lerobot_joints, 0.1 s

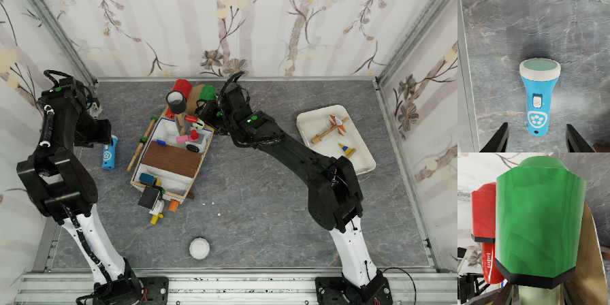R joints 38 131 116 -17 -9 62, 490 114 143, 53 62 -58, -8 -65 -76, 46. L joints 17 128 114 -72 1 10, 423 444 82, 5 1 -100, 10 -99 0, 59. Camera 2 36 858, 45 0 -89, 0 -100 0
{"right_j1.pos": 38.2, "right_j2.pos": 131.2, "right_j3.pos": 115.8, "right_j4.pos": -16.6, "right_j5.pos": -8.6, "right_j6.pos": 61.9, "right_grip.pos": 45, "left_j1.pos": 17.0, "left_j2.pos": 128.0, "left_j3.pos": 114.1, "left_j4.pos": -72.3, "left_j5.pos": 1.3, "left_j6.pos": 10.2, "left_grip.pos": 58}

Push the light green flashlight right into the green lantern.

{"right_j1.pos": 38.1, "right_j2.pos": 131.2, "right_j3.pos": 116.1, "right_j4.pos": -17.2, "right_j5.pos": -8.7, "right_j6.pos": 62.1, "right_grip.pos": 3, "left_j1.pos": 17.0, "left_j2.pos": 128.0, "left_j3.pos": 114.1, "left_j4.pos": -72.3, "left_j5.pos": 1.3, "left_j6.pos": 10.2, "left_grip.pos": 58}
